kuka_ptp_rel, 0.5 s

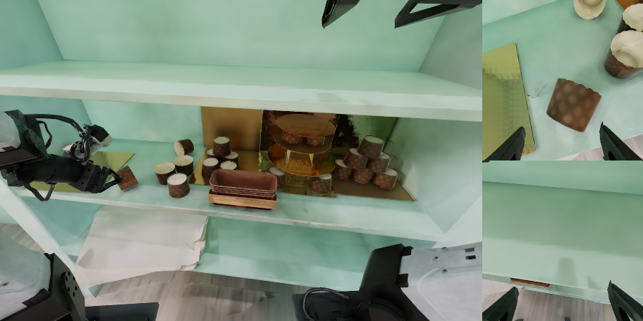R joints 47 61 105 -89 39 31, 194 -176 418, 83 -2 -55, -2 -100 2, 92. L joints 32 89 41 -9 36 50, 340 328 68, 69 -25 -68, -44 -89 -12, 71. Camera -94 -4 402, 82 -6 -56, -6 -100 2

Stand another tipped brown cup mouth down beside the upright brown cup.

L: PTP_REL {A1 0.31, A2 0.42, A3 0.37, A4 -0.26, A5 0.47, A6 -55.52}
L: GRIP(71.4)
